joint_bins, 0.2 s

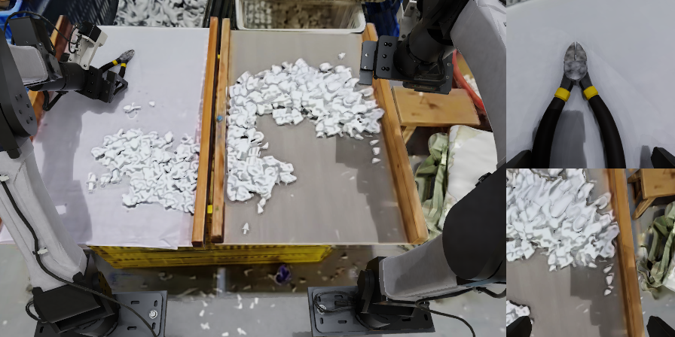R joints -6 85 83 -65 3 3, 337 -267 615, 39 -7 -92, -17 -99 0, 92. L joints 18 126 83 -10 34 34, 522 301 434, 63 -38 -68, -49 -87 4, 91. Camera -87 -2 1063, 49 -4 -87, -3 -100 3

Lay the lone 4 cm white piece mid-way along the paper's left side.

128 128 128 128 128 128 255 123 120 155 59 113 175 231
